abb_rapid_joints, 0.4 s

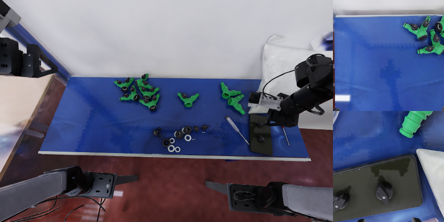R joints -12 92 64 -61 0 -78, 272 -362 70, 0 0 -100, 92 -40 0, 43. L joints 12 76 98 -84 6 10, 275 357 304, 48 1 -88, 1 -100 -1, 92. Camera 58 -4 548, 42 6 -90, 7 -100 -4
T_ROB_R: MoveAbsJ [-12.0,92.1,64.3,-61.5,0.5,-77.9], vmax, fine, tool0;
T_ROB_R: g_MoveTo 43.2;
T_ROB_L: MoveAbsJ [12.1,75.8,98.4,-83.6,5.8,10.4], vmax, fine, tool0;
T_ROB_L: g_MoveTo 92.0;

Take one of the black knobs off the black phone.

T_ROB_R: MoveAbsJ [-12.0,91.8,64.2,-62.1,0.5,-77.7], vmax, fine, tool0;
T_ROB_R: g_MoveTo 42.1;
